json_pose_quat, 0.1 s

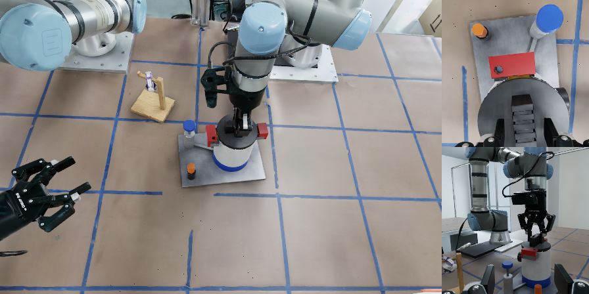R 605 -233 237, -60 80 0, 80 60 0, 64. L 433 100 169, 0 0 -100, -100 -3 0, 45. Camera 861 -7 811, -49 8 -87, 1 100 9
{"right": {"position": [0.605, -0.233, 0.237], "rotation": [0.633, -0.316, -0.633, -0.314], "gripper": 0.064}, "left": {"position": [0.433, 0.100, 0.169], "rotation": [0.000, 0.717, -0.697, 0.000], "gripper": 0.045}}

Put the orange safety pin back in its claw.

{"left": {"position": [0.433, 0.099, 0.179], "rotation": [0.000, 0.718, -0.696, 0.001], "gripper": 0.043}}
